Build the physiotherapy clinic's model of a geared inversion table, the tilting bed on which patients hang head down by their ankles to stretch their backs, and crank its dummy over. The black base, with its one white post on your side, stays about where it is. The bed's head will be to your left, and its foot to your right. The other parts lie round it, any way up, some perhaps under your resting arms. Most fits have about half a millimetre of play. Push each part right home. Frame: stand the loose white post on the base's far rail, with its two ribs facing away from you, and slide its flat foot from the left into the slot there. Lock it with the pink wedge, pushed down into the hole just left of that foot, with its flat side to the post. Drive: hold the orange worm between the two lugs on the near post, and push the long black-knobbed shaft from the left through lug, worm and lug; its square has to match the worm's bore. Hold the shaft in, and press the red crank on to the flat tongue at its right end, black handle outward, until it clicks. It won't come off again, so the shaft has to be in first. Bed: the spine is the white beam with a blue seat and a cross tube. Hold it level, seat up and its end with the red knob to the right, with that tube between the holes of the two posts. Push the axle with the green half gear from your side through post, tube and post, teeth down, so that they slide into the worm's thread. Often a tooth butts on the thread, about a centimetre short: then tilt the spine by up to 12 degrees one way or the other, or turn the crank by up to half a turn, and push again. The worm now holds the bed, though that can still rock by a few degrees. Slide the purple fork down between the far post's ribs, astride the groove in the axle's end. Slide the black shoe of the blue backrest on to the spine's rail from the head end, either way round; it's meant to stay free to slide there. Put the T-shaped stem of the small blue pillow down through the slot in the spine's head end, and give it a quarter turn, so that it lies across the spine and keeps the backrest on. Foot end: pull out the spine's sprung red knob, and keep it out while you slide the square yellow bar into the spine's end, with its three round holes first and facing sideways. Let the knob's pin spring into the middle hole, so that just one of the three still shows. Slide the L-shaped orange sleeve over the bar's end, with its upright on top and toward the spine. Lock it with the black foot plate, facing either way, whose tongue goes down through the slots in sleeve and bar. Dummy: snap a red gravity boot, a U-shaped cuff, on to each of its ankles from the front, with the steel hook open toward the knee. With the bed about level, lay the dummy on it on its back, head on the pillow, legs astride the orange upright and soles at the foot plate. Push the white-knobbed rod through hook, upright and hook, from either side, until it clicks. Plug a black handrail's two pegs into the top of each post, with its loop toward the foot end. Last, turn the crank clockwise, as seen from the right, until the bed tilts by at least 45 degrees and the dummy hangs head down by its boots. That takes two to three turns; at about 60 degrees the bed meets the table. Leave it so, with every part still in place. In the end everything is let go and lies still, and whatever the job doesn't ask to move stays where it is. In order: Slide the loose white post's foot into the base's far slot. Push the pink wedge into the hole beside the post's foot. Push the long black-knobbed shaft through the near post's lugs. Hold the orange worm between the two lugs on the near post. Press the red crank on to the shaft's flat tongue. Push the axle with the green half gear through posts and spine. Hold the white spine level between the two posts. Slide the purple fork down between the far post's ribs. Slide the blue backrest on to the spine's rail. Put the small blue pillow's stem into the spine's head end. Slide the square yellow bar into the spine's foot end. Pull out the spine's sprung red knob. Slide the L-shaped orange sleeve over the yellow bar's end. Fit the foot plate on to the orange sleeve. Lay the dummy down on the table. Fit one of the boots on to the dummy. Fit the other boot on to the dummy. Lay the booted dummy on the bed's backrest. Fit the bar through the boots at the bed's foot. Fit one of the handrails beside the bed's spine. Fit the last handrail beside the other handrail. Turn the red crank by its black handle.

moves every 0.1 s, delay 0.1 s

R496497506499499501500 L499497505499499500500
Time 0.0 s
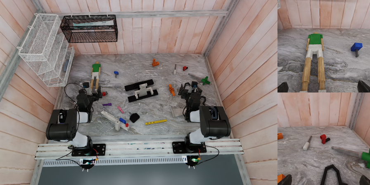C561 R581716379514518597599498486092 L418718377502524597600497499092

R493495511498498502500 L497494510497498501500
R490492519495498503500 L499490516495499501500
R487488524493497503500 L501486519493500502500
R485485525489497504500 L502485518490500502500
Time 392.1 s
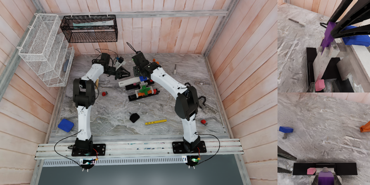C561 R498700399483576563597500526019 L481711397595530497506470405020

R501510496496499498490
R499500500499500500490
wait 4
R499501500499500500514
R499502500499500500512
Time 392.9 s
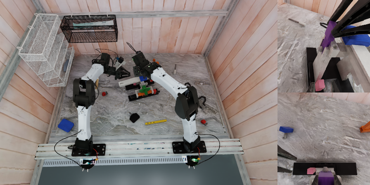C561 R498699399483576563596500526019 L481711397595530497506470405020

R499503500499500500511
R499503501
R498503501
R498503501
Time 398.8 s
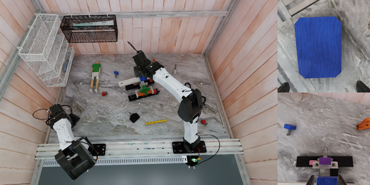C561 R499693393483576563596500526030 L388734312475596514546500589088

L490492503502498505500
L490492503503498505500
L490492503503498505500
L490491503503498506500
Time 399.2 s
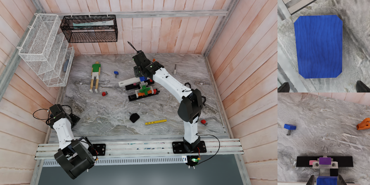C561 R499693393483576563596500526030 L388735312475596513545500589088

L490491503503498506500
L491491503503498506500
L491491503503498506500
L491491503503498506500
L490491503503498506500
L490491503503498506500
L491492503502498505500
L492493502502499504500
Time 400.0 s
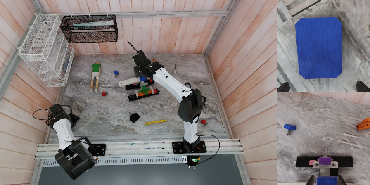C561 R499693393483576563596500526030 L387734312474596514545499589088

L492493502502499504500
L492493502502499504500
L492493502502499504500
L492493502502499504500
L493493503502499504500
L493494503502499504500
L493493503502499504500
L493494503501499504500
L493493503501499504500
L492499501500500504500
L490504498498500504500
L488505499499500505500
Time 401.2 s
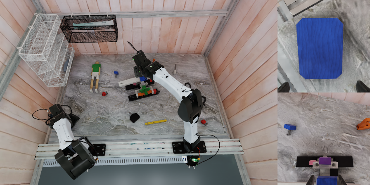C561 R499693393483576563596500526030 L387734312474596514544499590089

L487505499499500506500
L487505500500500506500
L487505502501500505500
L488507503501500504500
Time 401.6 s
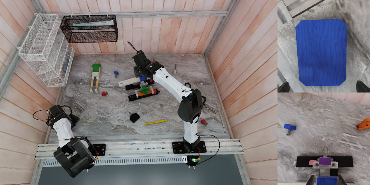C561 R499693393483576563596500526030 L386737312473596513544501590089

L489507504502500503500
L491507505502501503500
L491507506503501503500
L492508506503501503500
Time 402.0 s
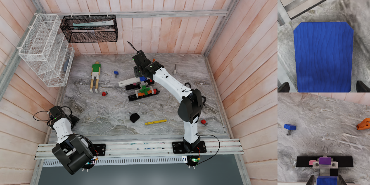C561 R499693393483576563596500526030 L384740312473596512544501590089

L492508506503501503500
L492504505502501503500
L493501505502501503500
L494501503
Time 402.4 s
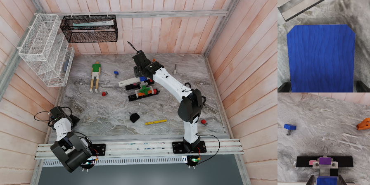C561 R499693393483576563596500526030 L384743313472595513544500590089

L495501502
L497499502
L498497502501500502500
L498497501
L497498501
L497497501
L497497501
L497498501
L497498501
L497497501
L497497501
L497497501
L497497501
L497498501
L497498501
L497498500
L495497500
L493496500502499503500
L494496501502499503500
L494497501
